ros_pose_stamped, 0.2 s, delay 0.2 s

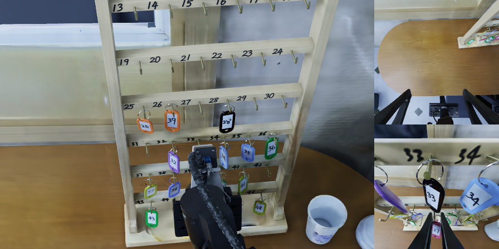R 472 -25 193, 92 9 -39, 10 -99 1, 17. L 272 278 321, 48 1 -88, 1 -100 -1, 93. Camera -4 4 949, 62 -1 -78, 0 -100 1
right_pose: {position: {x: 0.4724, y: -0.0251, z: 0.1932}, orientation: {x: -0.831, y: -0.045, z: -0.553, w: 0.026}}
right_gripper: {position: 0.0167}
left_pose: {position: {x: 0.2721, y: 0.2778, z: 0.3213}, orientation: {x: -0.969, y: -0.001, z: -0.248, w: 0.005}}
left_gripper: {position: 0.0932}

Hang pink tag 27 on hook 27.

right_pose: {position: {x: 0.4722, y: -0.0253, z: 0.1965}, orientation: {x: -0.827, y: -0.044, z: -0.560, w: 0.028}}
right_gripper: {position: 0.0128}
left_pose: {position: {x: 0.2720, y: 0.2777, z: 0.3213}, orientation: {x: -0.969, y: -0.001, z: -0.248, w: 0.005}}
